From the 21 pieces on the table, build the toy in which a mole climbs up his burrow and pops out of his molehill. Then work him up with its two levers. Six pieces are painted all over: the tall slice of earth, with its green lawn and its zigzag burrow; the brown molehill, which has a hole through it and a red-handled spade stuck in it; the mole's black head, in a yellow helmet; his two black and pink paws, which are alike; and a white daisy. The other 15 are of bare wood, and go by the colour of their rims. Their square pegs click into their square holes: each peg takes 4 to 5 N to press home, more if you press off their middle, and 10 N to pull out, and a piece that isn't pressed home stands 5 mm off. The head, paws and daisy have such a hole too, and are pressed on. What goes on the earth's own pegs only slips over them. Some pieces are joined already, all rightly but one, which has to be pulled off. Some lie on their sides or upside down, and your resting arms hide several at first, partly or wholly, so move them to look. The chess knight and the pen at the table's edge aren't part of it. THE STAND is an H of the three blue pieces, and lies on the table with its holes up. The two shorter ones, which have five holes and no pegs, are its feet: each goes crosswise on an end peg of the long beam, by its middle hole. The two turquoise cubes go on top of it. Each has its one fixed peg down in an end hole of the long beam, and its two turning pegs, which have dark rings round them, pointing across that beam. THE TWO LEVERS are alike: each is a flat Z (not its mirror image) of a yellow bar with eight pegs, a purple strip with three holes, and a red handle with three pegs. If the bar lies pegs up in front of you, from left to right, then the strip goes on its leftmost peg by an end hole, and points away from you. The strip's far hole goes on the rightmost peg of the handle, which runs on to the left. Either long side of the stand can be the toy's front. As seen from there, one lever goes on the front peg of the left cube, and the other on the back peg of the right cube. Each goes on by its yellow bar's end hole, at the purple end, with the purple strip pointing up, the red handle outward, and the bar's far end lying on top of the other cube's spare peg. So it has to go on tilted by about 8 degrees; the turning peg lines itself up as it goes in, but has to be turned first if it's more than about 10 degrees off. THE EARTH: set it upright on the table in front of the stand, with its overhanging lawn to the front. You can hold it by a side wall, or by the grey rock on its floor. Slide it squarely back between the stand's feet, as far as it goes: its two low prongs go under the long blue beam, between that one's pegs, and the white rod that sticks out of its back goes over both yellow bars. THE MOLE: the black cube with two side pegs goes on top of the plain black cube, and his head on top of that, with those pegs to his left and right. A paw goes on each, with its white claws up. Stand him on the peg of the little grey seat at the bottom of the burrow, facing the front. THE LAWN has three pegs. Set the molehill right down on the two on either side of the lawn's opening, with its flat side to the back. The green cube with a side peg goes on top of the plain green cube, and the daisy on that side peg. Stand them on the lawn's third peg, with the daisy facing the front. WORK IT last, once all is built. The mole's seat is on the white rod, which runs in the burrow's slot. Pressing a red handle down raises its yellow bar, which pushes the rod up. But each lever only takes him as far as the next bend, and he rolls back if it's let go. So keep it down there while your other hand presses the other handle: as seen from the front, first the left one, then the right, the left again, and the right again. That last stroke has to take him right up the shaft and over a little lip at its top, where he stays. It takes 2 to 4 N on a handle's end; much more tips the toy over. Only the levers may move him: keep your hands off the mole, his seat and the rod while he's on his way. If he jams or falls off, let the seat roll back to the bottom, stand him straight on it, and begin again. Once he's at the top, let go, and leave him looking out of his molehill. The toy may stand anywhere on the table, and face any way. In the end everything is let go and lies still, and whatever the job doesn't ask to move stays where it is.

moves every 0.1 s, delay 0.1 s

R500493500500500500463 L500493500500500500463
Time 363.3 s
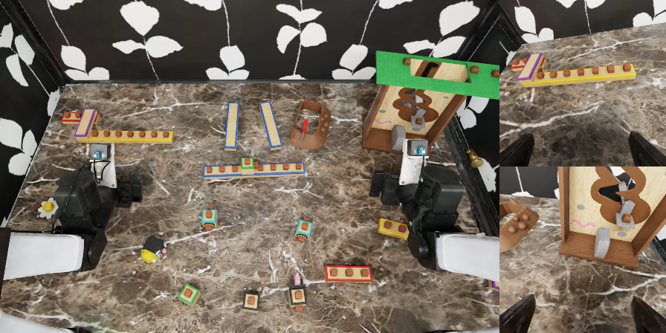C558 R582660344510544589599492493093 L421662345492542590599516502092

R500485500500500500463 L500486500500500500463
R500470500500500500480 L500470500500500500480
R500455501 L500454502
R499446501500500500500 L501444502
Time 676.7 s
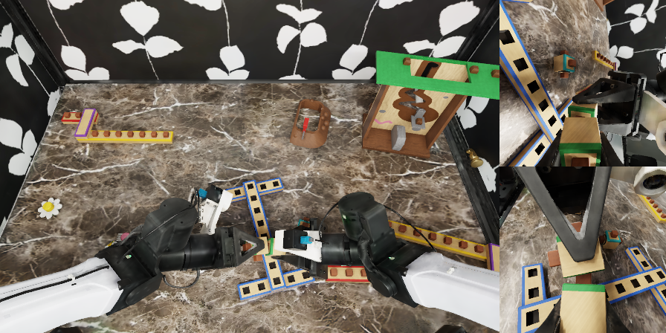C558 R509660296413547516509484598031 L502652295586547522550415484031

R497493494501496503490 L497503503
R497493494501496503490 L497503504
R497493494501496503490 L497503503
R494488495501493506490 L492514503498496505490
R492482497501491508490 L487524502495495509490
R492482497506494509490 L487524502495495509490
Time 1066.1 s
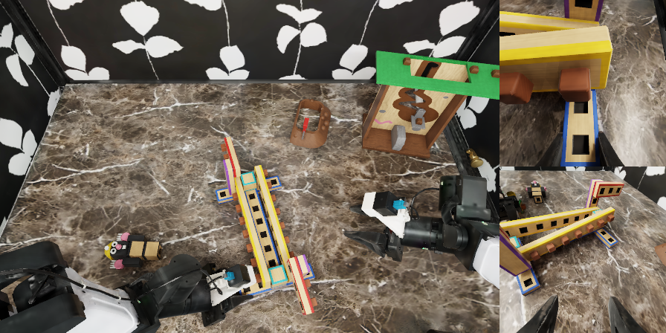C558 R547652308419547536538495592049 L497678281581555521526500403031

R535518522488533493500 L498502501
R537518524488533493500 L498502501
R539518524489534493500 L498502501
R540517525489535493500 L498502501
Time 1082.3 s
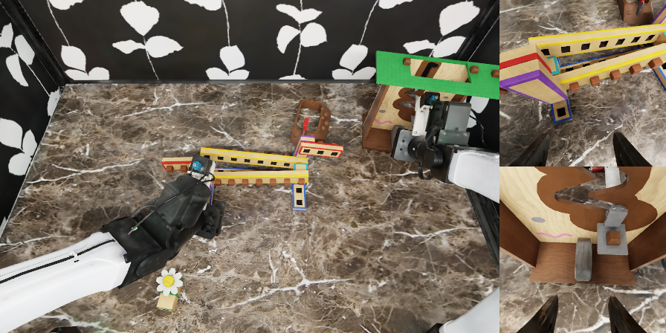C558 R592661362513571569598500480049 L475657322525569568594498467062

L459516476485518510500
L458517474485518509500
L459518472484518509500
L466518472484517508500
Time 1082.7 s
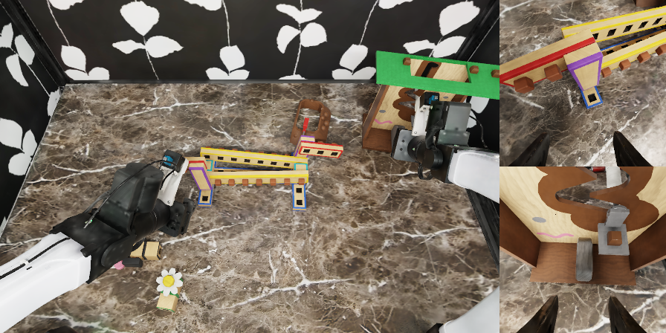C558 R592661362513571569598501481049 L460656322526574562591502459062

L471516471484517507500
L477514472485517505500
L479509476487515503500
L487504480490514502500
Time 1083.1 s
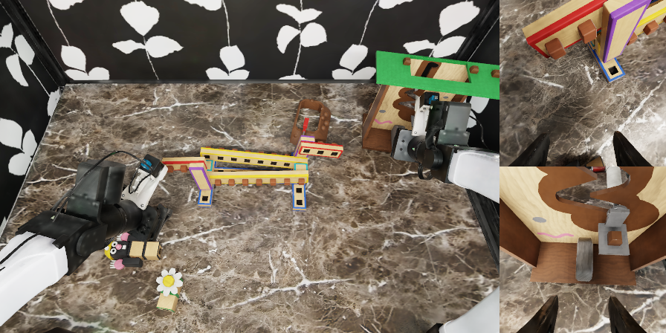C558 R592661362513571569598501481049 L448659319525581553587504451062

L492501482491513501500
L494500483492511500500
L494501484492509499500
L495501485492508499500
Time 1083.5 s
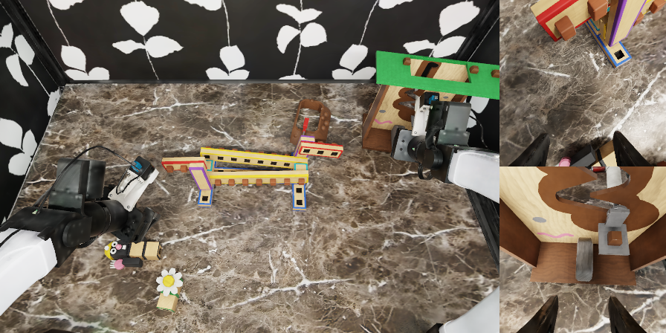C558 R592661362513571569598501481049 L442659317527583548583505445062

L497501485492508499500
L500501486492507498500
L500502486492506498500
L499503486492506498500
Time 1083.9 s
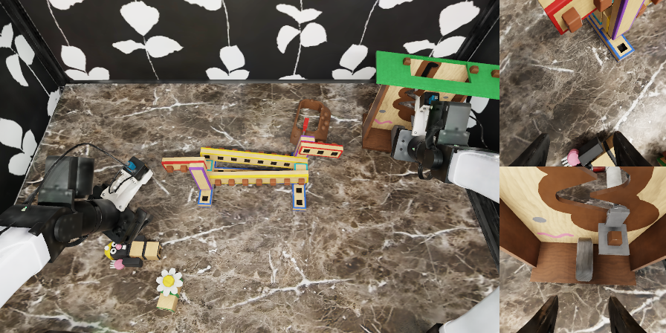C558 R592661362513571569598501481049 L440658317527584547581506442062

L500503487492505498500
L502503487492504498500
L505503488492504497500
L505504488492504497500
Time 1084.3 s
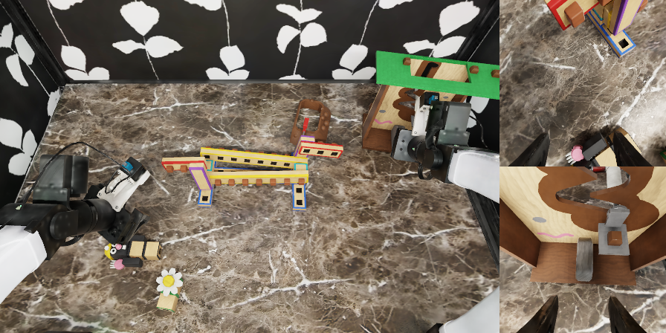C558 R592661362513571569598501481049 L438658316527585546580506441062

L505503488493503497500
L505503488493503497500
L505503488493503497500
L505503488493503497500
L505503488493502496500
L505503488493502496500
L505503488493502496500
L505503488493502497500
L505503488493502497500
L504503488493502497500
R501505504 L504503488493502497500
R503509510500501499500 L505503488493502497500
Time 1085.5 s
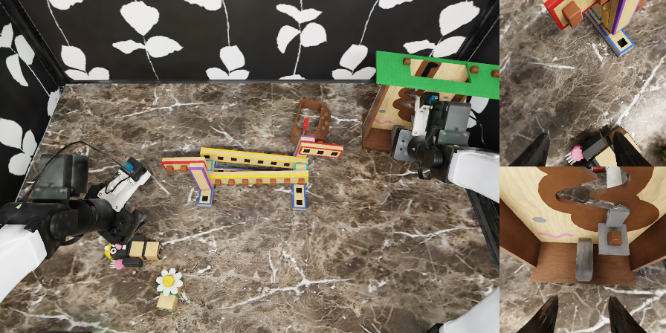C558 R592661362513571569598501481049 L438658316527585545580506440062

R504514516 L505503488493502497500
R505512520 L504503488493502497500
R505504519503501499500 L504503488493502497500
R504500518504501499500 L504503488493502497500
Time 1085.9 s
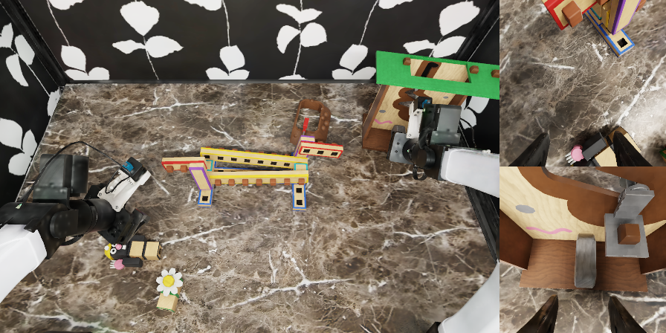C558 R593668365513574567598500481049 L438658316527585545580506440062

R504498517504501499500 L505503488493502497500
R504499516503501499500 L505503488493502497500
R504499513503501499500 L504503489494502497500
R504499512 L504503491494502497500
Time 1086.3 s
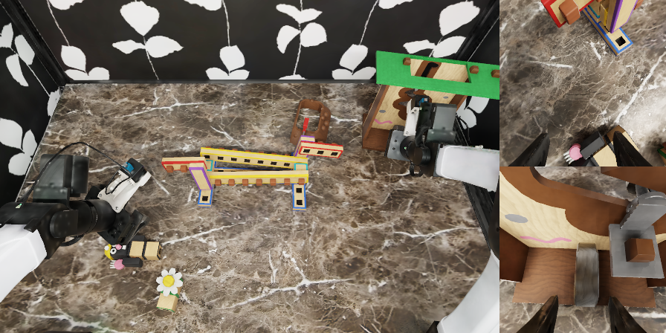C558 R593670369513573568598501481049 L439658315528585544580505440062

R504499511 L503502491494502497500
R505499512 L503502491494502498500
R504498510 L503502491495502498500
R504497508 L504503491495502498500
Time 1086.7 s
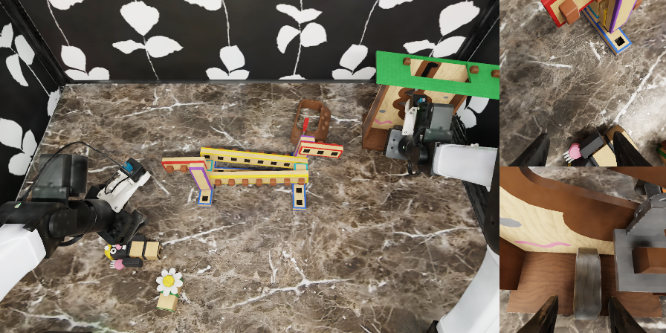C558 R593672371513572568598501481049 L438658315528585544579504439062

R504497508 L504503491495502498500
R504496507 L504503491495502498500
R504495507 L504503491495502498500
R503495505 L504503491495502498500
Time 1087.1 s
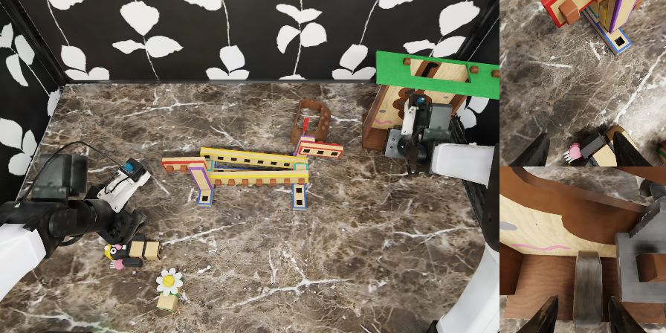C558 R593673372513572568598501481049 L439658315529585543579504439062

R504495505 L503503492495501498500
R503495505 L502502495496501499500
R503495504 L502501497
R503495504
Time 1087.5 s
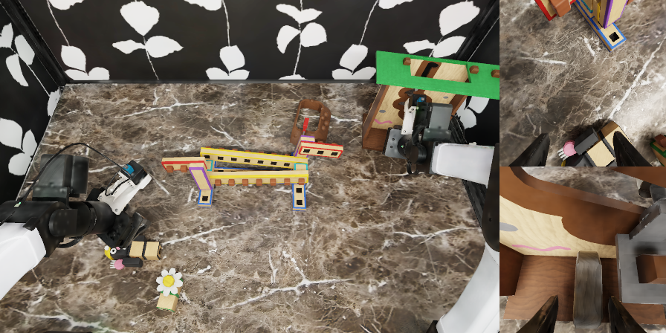C558 R593673372513572568598501481049 L439659314530587540579501438062

R503495504
R503495504
R503495504
R503496504
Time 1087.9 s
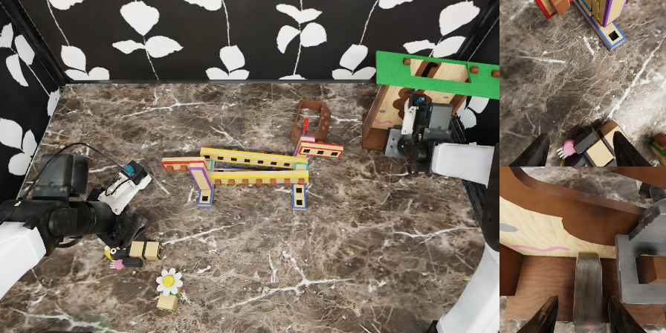C558 R593672372513572569598501481049 L439659313530587539579501438062

R503497503
R503499501
R503500500
R503500500
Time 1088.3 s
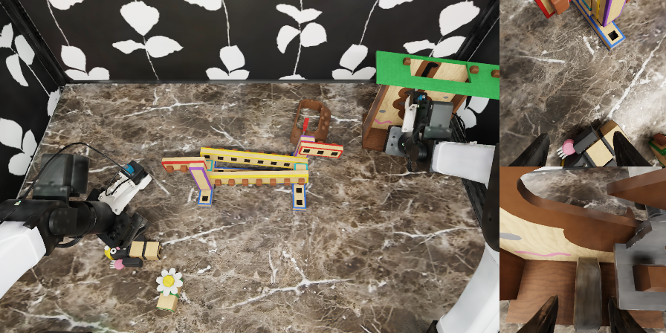C558 R594671373513571569598501481049 L439659313530587539579500438062

R502500500
R502500500
R502500500
R503500500
R502500500
R502501500
R502501500
R502501500
R502500500500501499460
R502500500500501499460
R502500500500500500469
R500500500500500500480
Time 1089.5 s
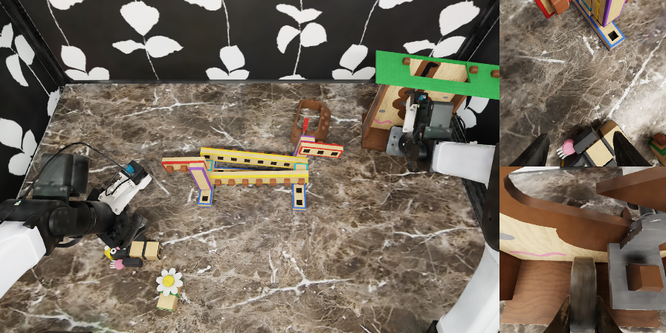C558 R594671373514571569598500480021 L439659313530587539579500438062

R500500500500500500480
R500500500500500500480
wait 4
R500492500
R500483500
R497471492
R495460483500499501490
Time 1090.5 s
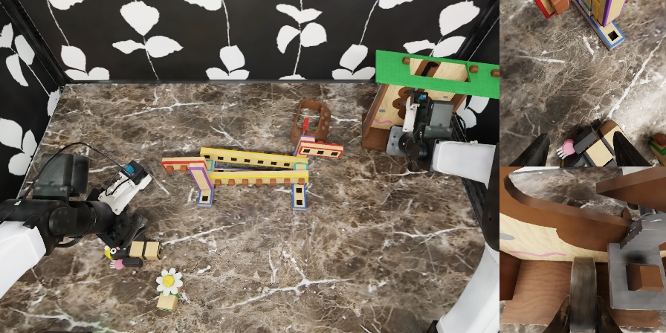C558 R594671373514571569598500480022 L439659313530587539579500438062

R492461469
R489465461503499501490
R488470461506498500490
R488473464508498500490
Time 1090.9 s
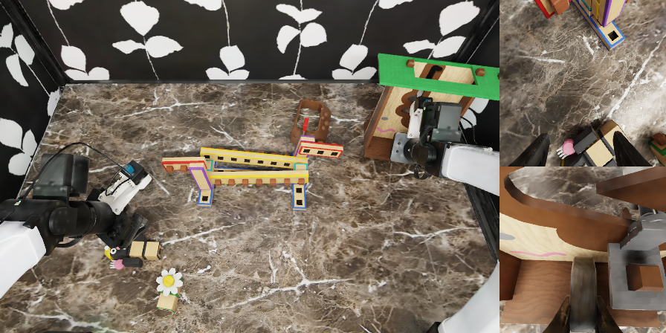C558 R593668361514576563598499480022 L439659313530587539579500438062

R489472467509498500490
R488471469510498500490
R487471470511498499490
R486472470511497499490
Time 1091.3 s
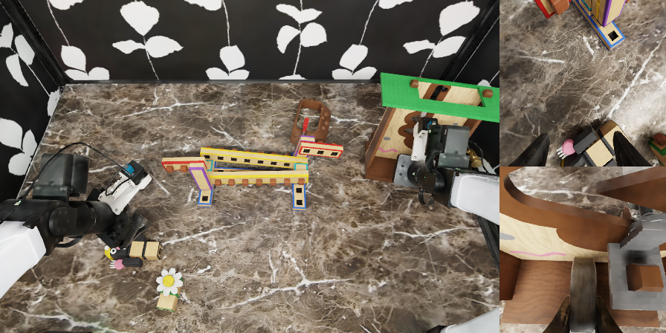C558 R590668346513578562598500480022 L439659313530587539579500438062

R487474471511497499490
R489475470511498499490
R489477469510498499490
R489479470509498499490
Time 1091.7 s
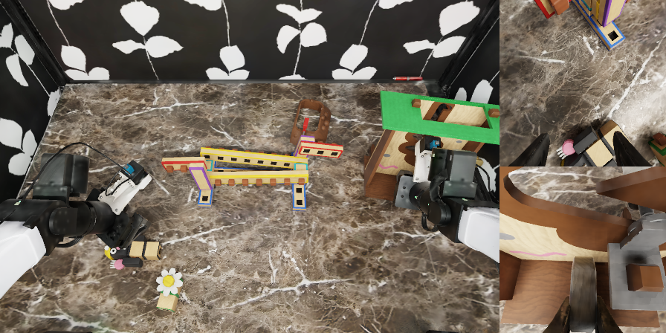C558 R587666333512576563598500482022 L439659313530587539579500438063

R486481470508498500490
R484483469508499500490
R484486473507499500490
R481488473506499500490
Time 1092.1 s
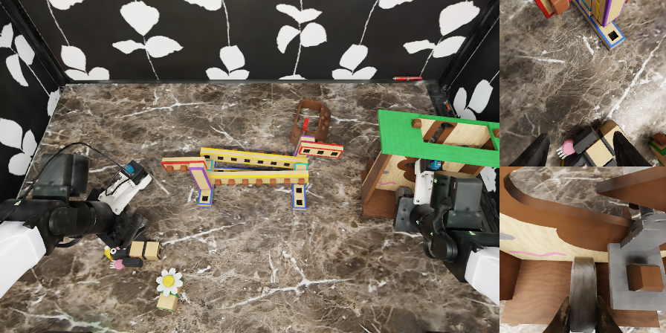C558 R582663321510575566599500485022 L439659313530587539579500438063

R478489473506500500490
R477490473506500500490
R477491472506502500490
R479492471505504500490
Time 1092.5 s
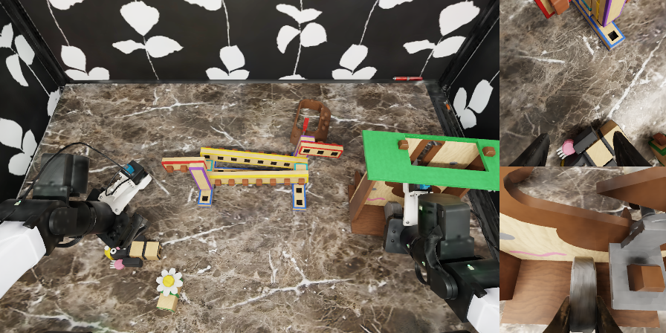C558 R573662311506574567600500490022 L439659313530587539579500438063

R488493479504505500490
R489494483504506500490
R489495486504507500490
R479494487505505500490
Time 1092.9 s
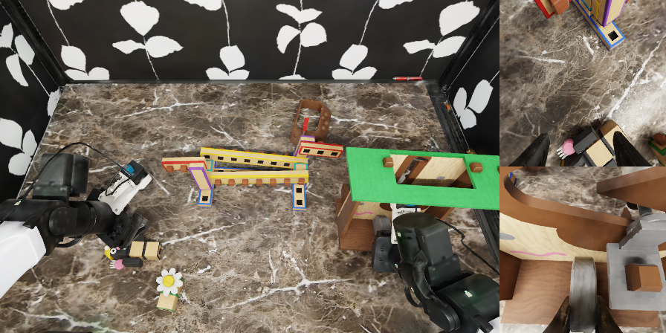C558 R566662303505575566600500493022 L439659313530587539579500438063

R475491489506505501490
R474489492507507501490
R472485495509508502490
R468481497510509503490
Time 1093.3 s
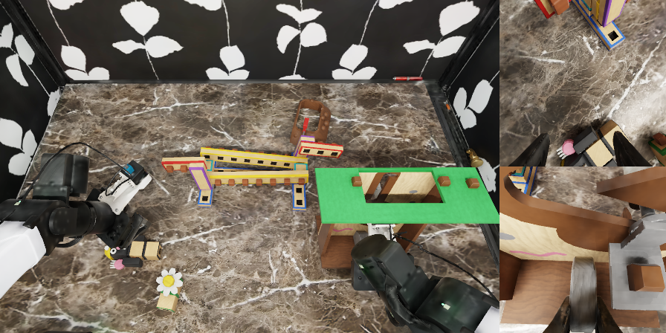C558 R554665296502577564600497500022 L439659313530587539579500438063

R466479499511509504490
R474478502511509505490
R474479506511509505490
R472482508510509503490
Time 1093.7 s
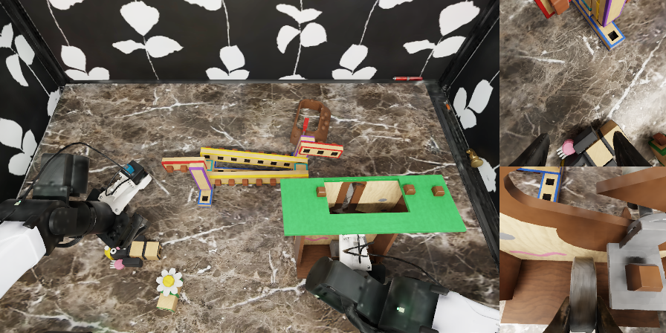C558 R542665292501577563600498500022 L439659313530587539579500438063

R472483509510508502490
R467483508509506502490
R466482508510505503490
R465482508510505501490
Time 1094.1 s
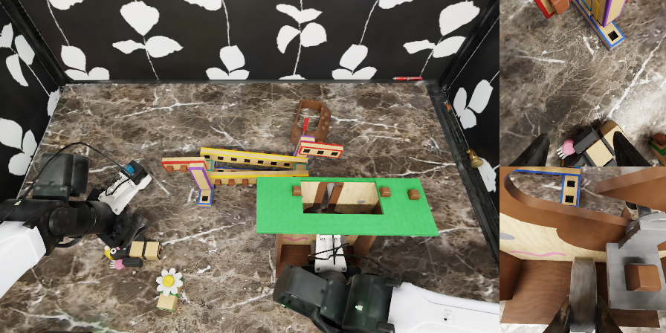C558 R531665292503577563600499497022 L439659313530587539579500438063

R463483508509504501490
R464483508509504500490
R466483508509503499490
R466485508509503499490
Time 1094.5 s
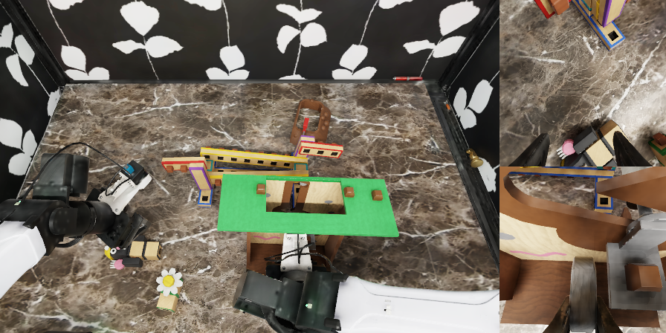C558 R515664292501577563600502497022 L439659313530587539579500438063

R467488510509503498490
R472488511509503497490
R477492512509502497490
R484493513509502497490
